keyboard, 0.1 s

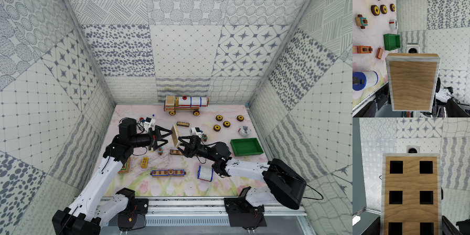R 16 598 333, -93 -27 24, -27 96 3, 63. L -41 583 351, 92 26 29, 27 -96 0, 82. Camera 894, 0 78 63, 100 0 0

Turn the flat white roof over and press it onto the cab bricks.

R> x41 L> x1
